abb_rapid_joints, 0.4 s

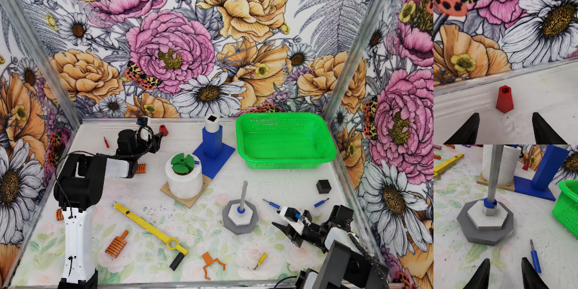R joints -32 69 18 -23 -68 -87, 220 -257 75, 57 73 -36, 82 -52 24, 36. L joints -7 133 76 42 12 2, 605 193 75, 91 -33 -25, -34 -94 2, 59. Camera -145 -50 876, 65 -1 -76, -2 -100 0
T_ROB_R: MoveAbsJ [-31.7,68.8,17.9,-23.1,-68.0,-87.3], vmax, fine, tool0;
T_ROB_R: g_MoveTo 36.0;
T_ROB_L: MoveAbsJ [-6.8,132.5,76.1,41.9,12.4,2.4], vmax, fine, tool0;
T_ROB_L: g_MoveTo 59.5;

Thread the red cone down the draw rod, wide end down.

T_ROB_R: g_MoveTo 36.6;
T_ROB_L: MoveAbsJ [-6.9,138.2,79.3,42.2,13.0,3.5], vmax, fine, tool0;
T_ROB_L: g_MoveTo 60.7;
